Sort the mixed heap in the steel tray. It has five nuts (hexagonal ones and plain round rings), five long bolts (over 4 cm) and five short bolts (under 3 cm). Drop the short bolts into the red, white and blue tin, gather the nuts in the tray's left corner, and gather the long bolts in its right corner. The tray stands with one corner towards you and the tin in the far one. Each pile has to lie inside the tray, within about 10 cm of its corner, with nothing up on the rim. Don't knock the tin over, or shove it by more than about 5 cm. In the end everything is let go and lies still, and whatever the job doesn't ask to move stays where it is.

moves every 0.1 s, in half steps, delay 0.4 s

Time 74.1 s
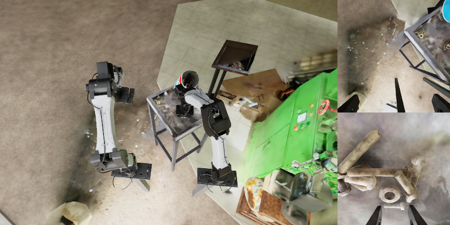C559 R524748386501600499600499495034 L445676373504588546600499493095

R500510502502500500494
R502510502500500500494
R502510500500500498494
R500510500500500500494
R500510500500500500494
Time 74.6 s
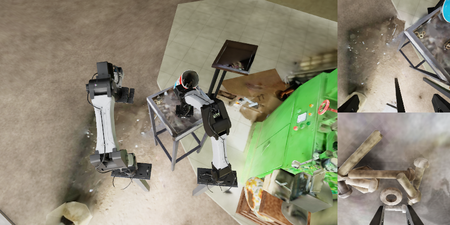C559 R523748386500600500600500495026 L445676373504588546600499493095

R500510500500500500495
R502510500500500500495
R502492496496500496507
R501472494492500495500
R498436482485500491500
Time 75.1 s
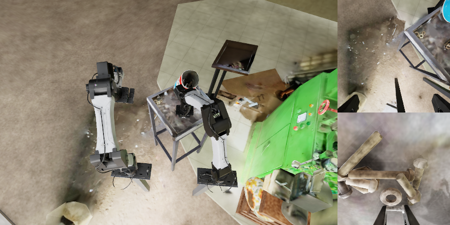C559 R523748386500600501600500495022 L445676373504588546600499493095

R494406472479500490500
R495428470481500490500
R503462468483500491500
R505494465483502491500
R504500476487502493500
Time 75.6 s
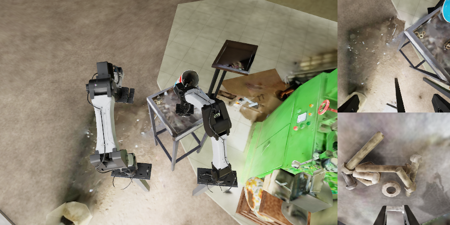C559 R523741387501600499600499495022 L445676373504588546600499493095

R499500484492502495500
R497500488494502497500
R495502492
R493502493
R494502495
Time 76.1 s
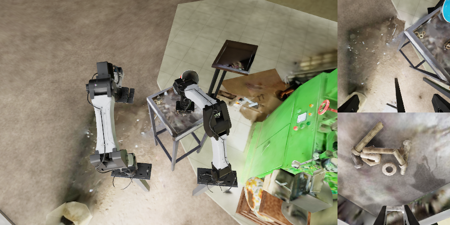C559 R524736384504600493600496495022 L445676373504588546600499493095

R494502495
R494502495
R494502495
R493502493
R494502495
R496502496
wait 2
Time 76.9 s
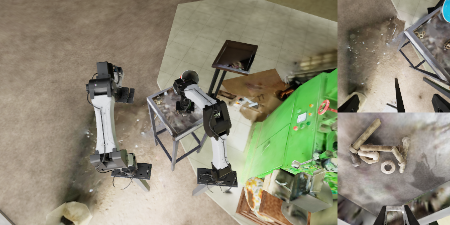C559 R524736384504600493600495495022 L445676373504588546600499493095

hold
hold
hold
hold
hold
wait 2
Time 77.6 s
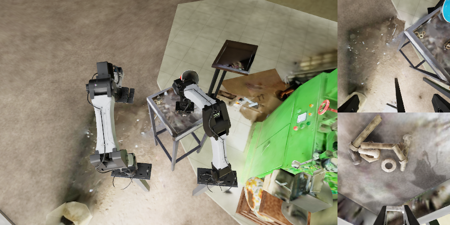C559 R524736383505600491600495494022 L445676373504588546600499493095

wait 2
R501476508508494505500
R501452514515490509500
R502414528527484514500
R501376540540480519500
R503352558550476522500
R510350567554476522500
R519368581551476516500
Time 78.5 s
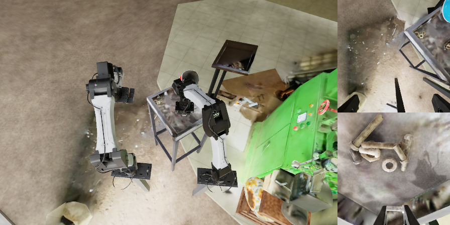C559 R523735383505600492600495496022 L445676373504588546600499493095

R522386591549474512500
R519410601549476508500
R517428603549478506500
R512448593543480504500
R511460601544482502500
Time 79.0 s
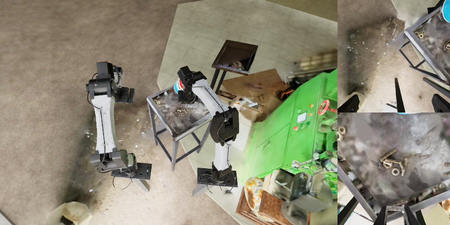C559 R524710395492598520599506510022 L445676373504588546600499493095

R509468612546482500500
R509476612544484500500
R512480613540486499500
R512478615538488499500
R511476605532492499500
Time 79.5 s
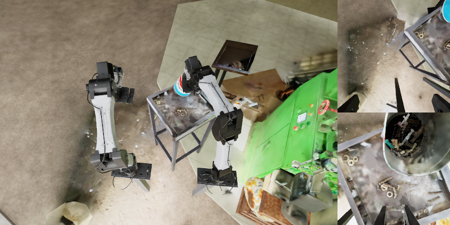C559 R526702409486591539597505522022 L445676373504588546600499493095

R509478588526494500500
R507478560520496500514
R505478540516498501511
R504478528514498501506
R506478526514498501500
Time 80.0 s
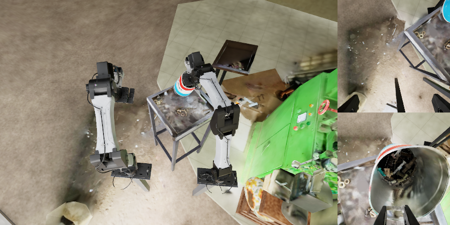C559 R528703424486586549596501527022 L445676373504588546600499493095

R506482526512498501500
R506482524512500501500
R502480498512498503500
R500478472510498503500
R497474442500492498500
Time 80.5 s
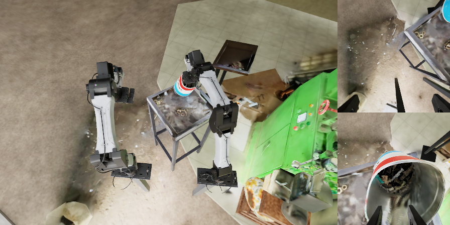C559 R528703428485585551596499528033 L445676373504588546600499493095

R494452428498486496500
R489442437499484494500
R491464422491480491495
R497484414483480487495
R501494422483482487494
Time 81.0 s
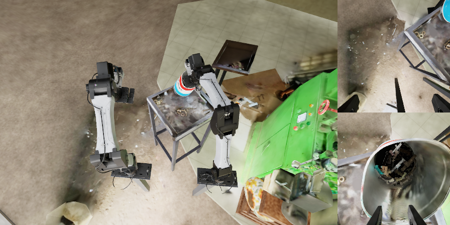C559 R529705421486588546595499530033 L445676373504588546600499493095

R504514423481480488500
R506532427479478486500
R507532439483480487500
R504542451483478487500
R505552461481476488500
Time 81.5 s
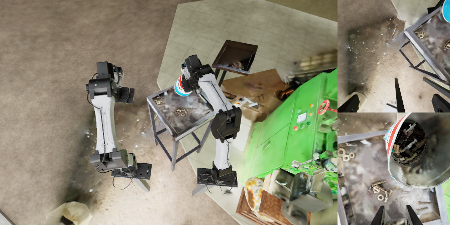C559 R526704407488593534592497540026 L445676373504588546600499493095

R504550472483478489500
R504568478479478490500
R502586480475476488500
R502584482475478488500
R503578486477478490500
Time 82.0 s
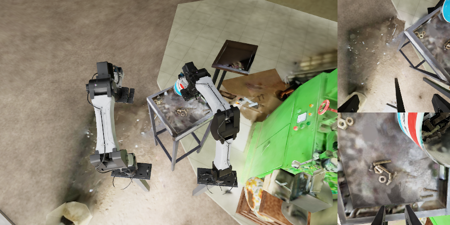C559 R527712398493598520587496550026 L445676373504588546600499493095

R501564488481480492500
R501552490483482493500
R501544492486484495500
R500530496490486499500
R498520500496490500500
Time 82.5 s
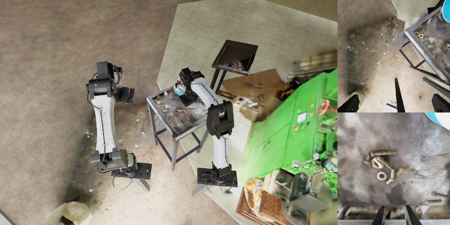C559 R527727395499600504581498559026 L445676373504588546600499493095

R498514502500492502500
R498516502502494502500
R498522502
R498526500
R498526500
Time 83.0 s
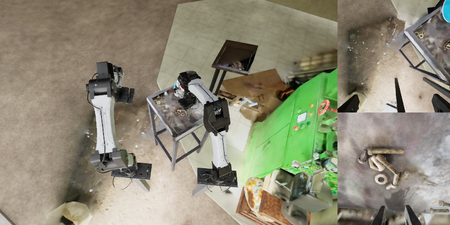C559 R528734394502600496577501564026 L445676373504588546600499493095

R498522500
R500518498
R500516498
R500514498
R500514498
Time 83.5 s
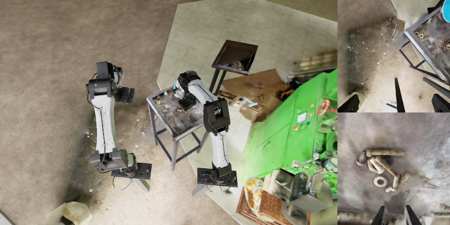C559 R528736394502600497576500565026 L445676373504588546600499493095

R500514498
R500514498
R500514496
R500514496
R500514496
R500512496
R500512496
R500510498
R500508498
R500508498
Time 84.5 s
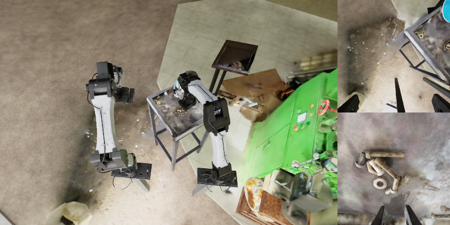C559 R528737394502600497576500565026 L445676373504588546600499493095

R500508498
R500506498
R500506498
R500508498
R500508498
R500508498
R500506498
R496522504504508502500
R493534511506518503500
R495542510508518503500
R493540513508514503500
R495532510506508503500
R495520510506506503500
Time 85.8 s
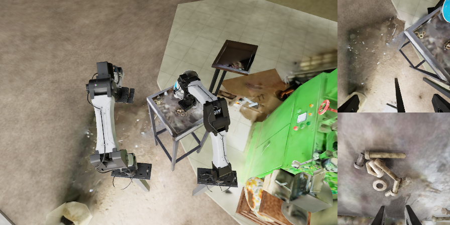C559 R528740394502600497577500564026 L445676373504588546600499493095

R497516508506504503500
R498514504
R498512502
R498510502
R498506502502502502495
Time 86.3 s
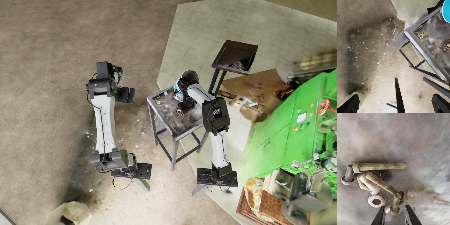C559 R527746395501600500580499560026 L445676373504588546600499493095

R498504502502502502495
R498504500502502502494
R498504500500502502494
R498504500500502502494
R498502498500502502494
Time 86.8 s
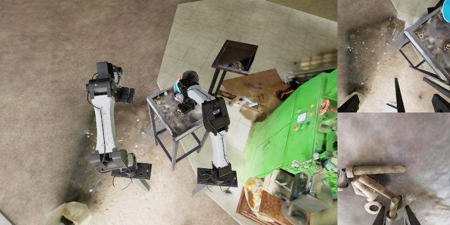C559 R528747395502600501580498560022 L445676373504588546600499493095

R498502498500502502494
R498504498500502502495
R498504498500502502495
R498502498500502502495
R498502498500502502495
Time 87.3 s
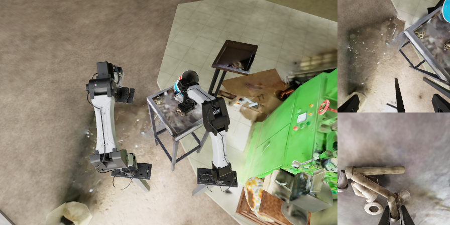C559 R528747395501600501580498560012 L445676373504588546600499493095

R498484498498502500507
R498466496496502500500
R497440490492502499500
R495420482490502497500
R496438480490502497500
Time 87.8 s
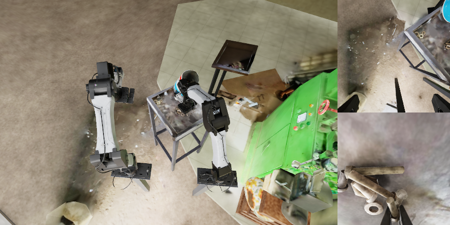C559 R528747395501600501580498560011 L445676373504588546600499493095

R500464478490502497500
R506484479492504497500
R505488488494504499500
R502490496
R500490498
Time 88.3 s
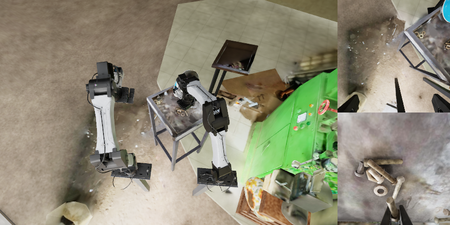C559 R526738395503600498579499561011 L445676373504588546600499493095

R500490500
R500490502
R498490502
R498490502
R498490502
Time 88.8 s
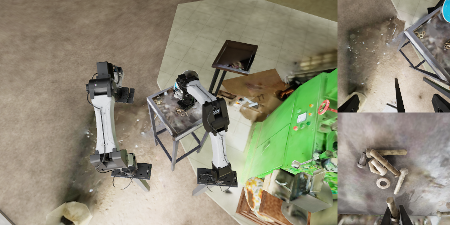C559 R527737393504600495580500560011 L445676373504588546600499493095

R498492502
R498492502
R498492502
R498492502
R499470508508498505500
R499450512515494509500
R500418522527488512500
R501384530538482517500
R499362538548476518500
R502360546550474518500
R505370556550474516500
R508378568549476512500
R507388584551476510500
R506394594555476509500
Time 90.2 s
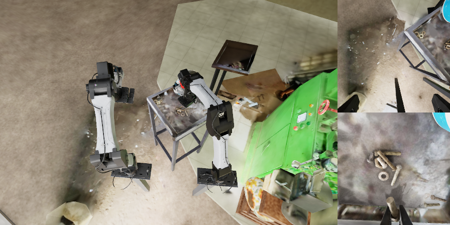C559 R526724395498600509575495566011 L445676373504588546600499493095

R507414604555476507500
R507430610555478505500
R504444594549482504500
R502458596542484502500
R500472598536488501500
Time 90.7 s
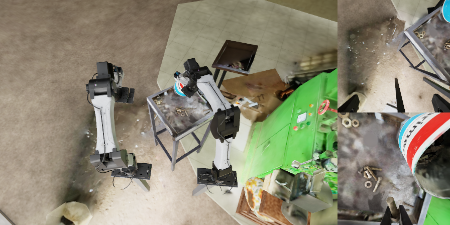C559 R527708407490594532566482573011 L445676373504588546600499493095

R502480592528492502500
R505484582520494502500
R505480556516496503514
R503476536514496503511
R502478520512498503506
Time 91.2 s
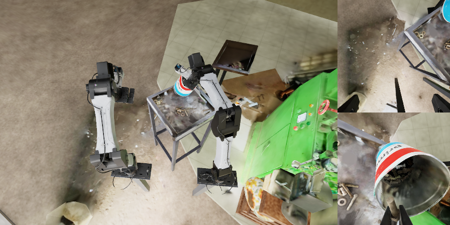C559 R528703423486586550559467574011 L445676373504588546600499493095

R500478518512498503500
R502478518510498505500
R502478518510498505500
R498474494510498505500
R495470468508496505500
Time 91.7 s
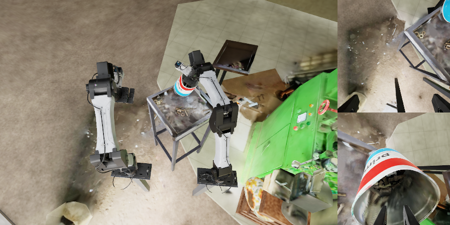C559 R529704428486585551558465574022 L445676373504588546600499493095

R491470439500492502500
R487452423494488499500
R482446433496486498500
R482468423488484495512
R483488417481482492512
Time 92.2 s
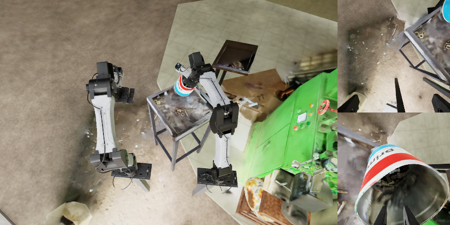C559 R530707423487587548557467575022 L445676373504588546600499493095

R486492425483484493507
R486508427481482492500
R490526431479482490500
R493528440481484492500
R493542446479482490500
